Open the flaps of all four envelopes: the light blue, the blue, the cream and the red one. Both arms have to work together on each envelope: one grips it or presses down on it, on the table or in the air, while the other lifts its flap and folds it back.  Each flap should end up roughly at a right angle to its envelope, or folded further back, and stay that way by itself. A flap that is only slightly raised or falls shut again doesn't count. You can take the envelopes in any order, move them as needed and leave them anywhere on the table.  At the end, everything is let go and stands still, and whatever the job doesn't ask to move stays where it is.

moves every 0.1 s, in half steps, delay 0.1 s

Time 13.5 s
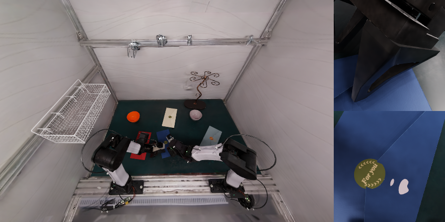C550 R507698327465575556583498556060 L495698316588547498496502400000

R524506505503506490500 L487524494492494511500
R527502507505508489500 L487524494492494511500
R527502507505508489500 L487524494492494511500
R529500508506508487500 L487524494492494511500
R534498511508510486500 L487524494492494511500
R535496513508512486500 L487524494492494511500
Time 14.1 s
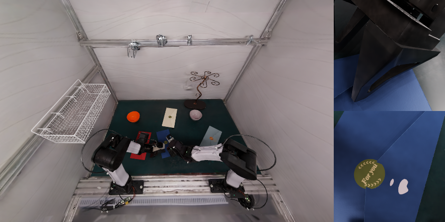C550 R507698327465575557583496556060 L495698316588547498496502400000

R535498513508510486500 L489524492492496511500
R534498511506510487500 L489524492492496511500
R532498510505508489500 L487524494492494511500
R530498509505508489500 L487524494492494511500
R529498508505508489500 L487524494492494511500
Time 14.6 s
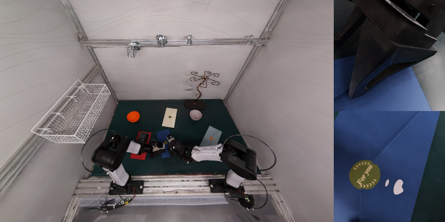C550 R508698328467574559584494554060 L495698316588547498496502400000

R527500507503506490500 L489524492492496511500
R524500505501506491500 L489524492492496511500
R516500502501502496500 L489524492492494511500
R510500500 L487524494492494511500
R510500500 L487524494492494511500
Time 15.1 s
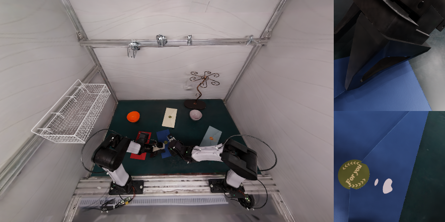C550 R510697329471574561585491552060 L495698316588547498496502400000

R509500501 L487524494492494511500
R509502501 L487524494492494511500
R507502500 L487524494492494511500
R507504500 L487524494492494511500
R507504500 L489524492492496511500
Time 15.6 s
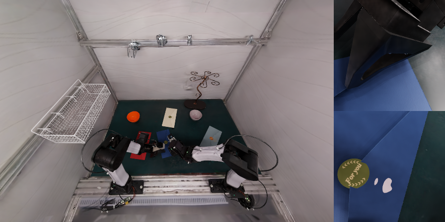C550 R510697329470573561585491552060 L495698316588547498496502400000

R507504500 L489524492492496511500
R506504502 L489524492492494511500
R506504502 L486524492492494511500
R506504502 L486524492491494513500
R504504501 L486524492491494513500
R504504501 L489524492491496513500
R505492503501504498500 L487524491491494513500
R504480505504504501500 L487524491491494513500
R504468508508504503500 L486524492491494513500
R502458511510506507500 L486524492491494513500
R501454516511506508500 L486524492491494513500
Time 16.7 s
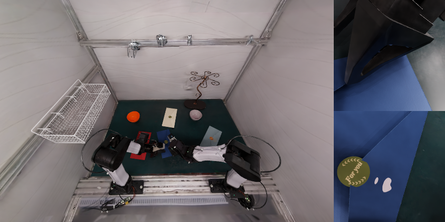C550 R511695329470573561585491553061 L495698316588547498496503400000

R499452519514508508500 L487524491491494513500
R496454519516508509500 L487524491492496511500
R493454520516508509500 L487524491492496511500
R481462516512504514527 L487524491491496513500
R471472509508498516527 L488522489491496513500
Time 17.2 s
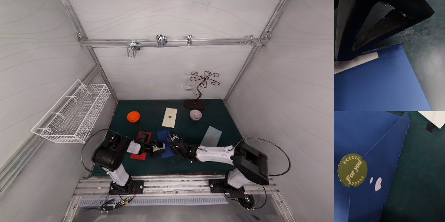C550 R514690330474572564586488549067 L495698316588547498496503400000

R456476503503494520515 L487522491492496511500
R443476494500488524500 L487522491492496511500
R438478491499486526500 L487522491492496511500
R435478488498484528500 L488522489492496511500
R435478488499484526500 L488522489492496511500
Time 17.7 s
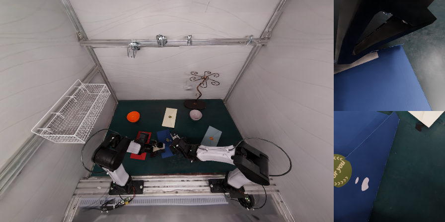C550 R516690331476572565587486547088 L495698316588547498496502400000

R435478488499486526500 L488522489492496511500
R435476491500486527500 L487524491492496511500
R435476491500486527500 L487522491492496511500
R435476491500486527500 L487522491492496511500
R435474491502486526500 L488522489492496511500
R439474493502488526500 L488522489492496511500
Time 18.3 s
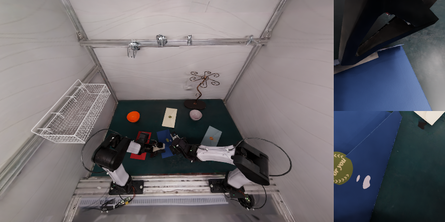C550 R516691330475573564587487549088 L495698316588547498496502400000

R444472500503490524500 L488524489492496511500
R450472501504492522500 L487522491492496511500
R459474506505496518500 L487522491492496511500
R469474510507498515500 L488522489492496511500
R480480511505500511500 L488522489492496511500
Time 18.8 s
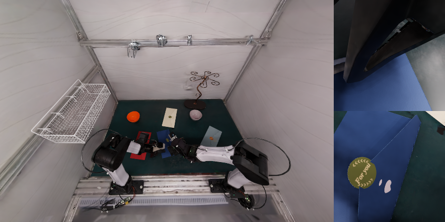C550 R511690329467571561585494553088 L495698316588547498496502400000

R490486507503502507500 L488522489492496511500
R498494503 L487522491492496511500
L487522491492496511500
R504500501 L487522491492496511500
R504502501 L490522490492496511500
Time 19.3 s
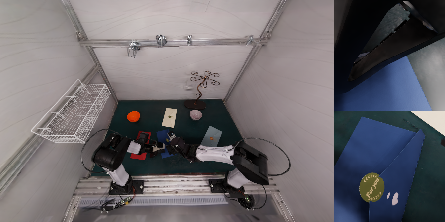C550 R508688330463569563585497553088 L495698316588547498496502400000

R504502501 L490522490492496511500
R504502501 L487522491492496511500
R504502501 L487522491492494511500
R504502501 L487522491492496511500
R504502501 L487522491492496511500
R504502501 L487522491492496511500
L490522490492496511500
R507512500499500494500 L490522490492496511500
R510524500499502492500 L487522491492496511500
R513534499498502489500 L487522491492494511500
R514542498498502486500 L487522491492494511500
R516544499496502485500 L488522489492496511500
R517544500496502485500 L487522491492496511500
